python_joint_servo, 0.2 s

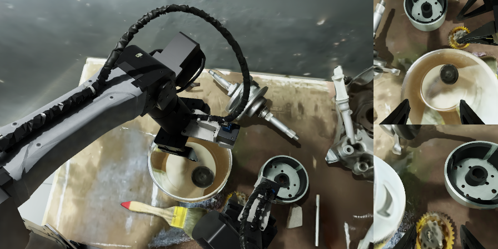R joints 59 62 18 -22 38 62, 191 -113 49, 69 -4 -72, -16 -98 -10, 56. L joints -25 99 76 -59 28 72, 274 12 132, -9 -48 -87, -99 17 1, 63. Camera 93 -5 700, 35 8 -93, 22 -97 0
right.servo_j([1.035, 1.089, 0.321, -0.391, 0.661, 1.090])
right.gripper.move(0.056)
left.servo_j([-0.441, 1.728, 1.323, -1.024, 0.493, 1.262])
left.gripper.move(0.063)

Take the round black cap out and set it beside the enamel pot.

right.servo_j([0.753, 1.009, 0.459, -0.580, 0.383, 0.683])
right.gripper.move(0.039)
left.servo_j([-0.451, 1.726, 1.293, -1.007, 0.505, 1.277])
